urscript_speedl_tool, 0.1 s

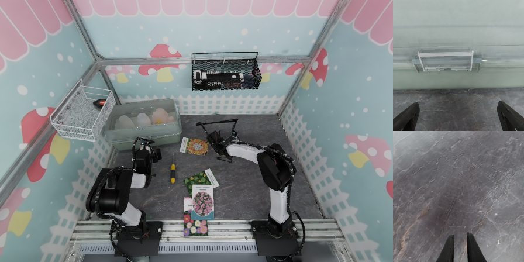R 190 821 524, 36 77 53, 82 2 -57, 16. L -267 790 509, -16 36 92, 99 1 17, 96. Camera 881, 0 78 63, 100 -1 0

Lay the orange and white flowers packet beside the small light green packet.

speedl(in_tool([-0.197, -0.180, -0.070, 0.77, -0.36, 1.18]), a=5) # right
rq_move(210) # right
speedl(in_tool([0.000, 0.000, 0.000, 0.00, 0.00, 0.00]), a=5) # left
rq_move(0) # left
